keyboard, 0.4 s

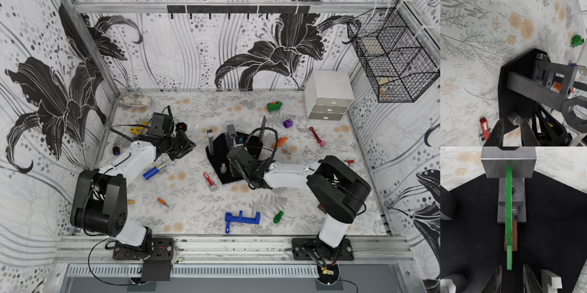R 71 855 448, -16 72 67, 97 0 23, 24. L -116 786 473, 52 76 39, 67 -65 36, 16. Camera 903, -1 86 52, 100 1 0

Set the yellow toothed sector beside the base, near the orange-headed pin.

R> x1 L> a73 f14 w50 k4 q15 j18 z9
